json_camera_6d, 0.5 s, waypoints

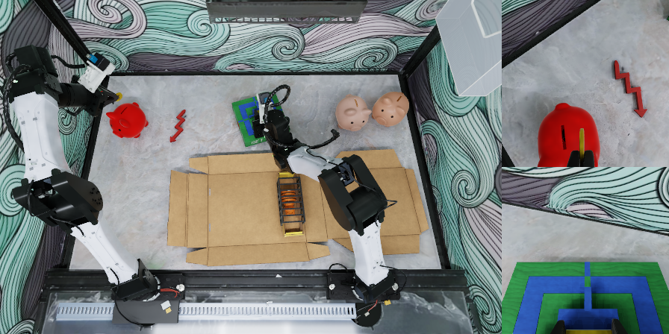R 34 -186 943, -28 -67 69, 95 -29 11, 30. L -392 -197 799, 36 -20 91, 80 57 -19, 2. Camera 893, 0 -35 -94
{"right": {"position": [0.034, -0.186, 0.943], "rotation": [-0.122, -0.685, -0.718, 0.952, -0.286, 0.111], "gripper": 0.030}, "left": {"position": [-0.392, -0.197, 0.799], "rotation": [0.481, -0.796, -0.367, 0.800, 0.570, -0.188], "gripper": 0.002}}

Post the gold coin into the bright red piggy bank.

{"right": {"position": [0.037, -0.167, 0.979], "rotation": [-0.136, -0.718, -0.683, 0.952, -0.285, 0.110], "gripper": 0.000}, "left": {"position": [-0.427, -0.179, 0.850], "rotation": [0.442, -0.870, -0.217, 0.851, 0.483, -0.206], "gripper": 0.000}}
